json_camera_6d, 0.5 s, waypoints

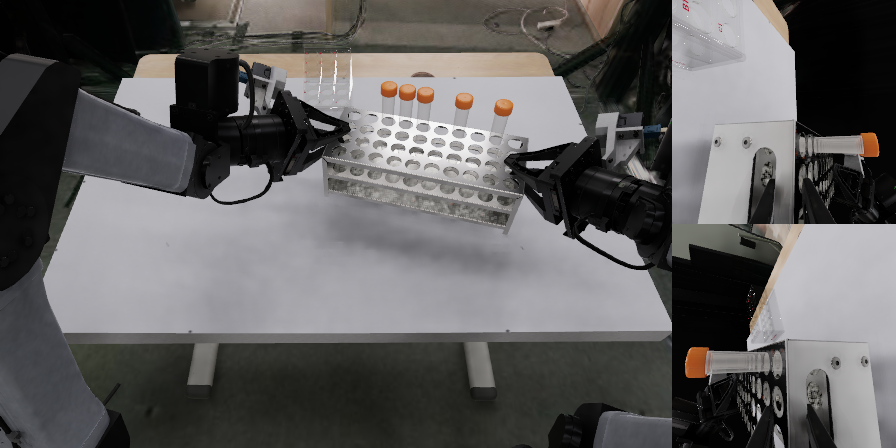R 221 -67 590, -54 -37 76, 43 65 63, 23. L 2 -118 638, 85 -16 51, 38 -50 -78, 20. Camera 570, 0 -58 -82
{"right": {"position": [0.221, -0.067, 0.590], "rotation": [0.720, -0.668, 0.190, 0.435, 0.647, 0.627], "gripper": 0.023}, "left": {"position": [0.002, -0.118, 0.638], "rotation": [-0.377, -0.850, 0.368, 0.376, -0.504, -0.778], "gripper": 0.020}}

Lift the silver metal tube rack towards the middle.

{"right": {"position": [0.143, -0.018, 0.563], "rotation": [0.907, -0.421, -0.016, 0.362, 0.759, 0.542], "gripper": 0.019}, "left": {"position": [-0.042, -0.130, 0.643], "rotation": [-0.023, -0.925, 0.379, 0.312, -0.367, -0.876], "gripper": 0.016}}
